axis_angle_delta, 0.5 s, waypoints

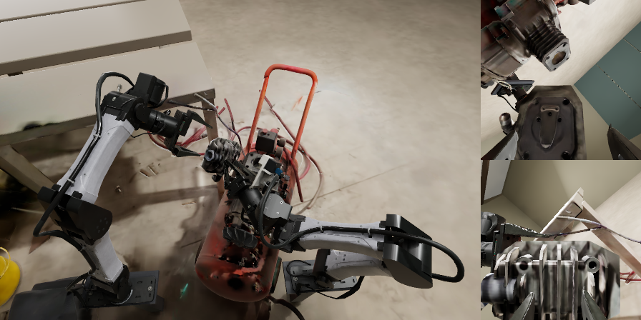R 248 -46 752, 91 39 12, 34 -58 -74, 40. L 325 34 770, 0 -80 -60, 67 -44 60, 80. Camera -150 -43 1363, 56 -4 -83, -6 -100 0

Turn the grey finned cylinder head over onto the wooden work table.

right position: -0.5 -0.2 2.8; rotation: 0.81 -0.54 0.23 4.4; gripper: 0.0
left position: -2.3 -1.7 0.8; rotation: -0.93 0.36 0.03 1.8; gripper: 8.0
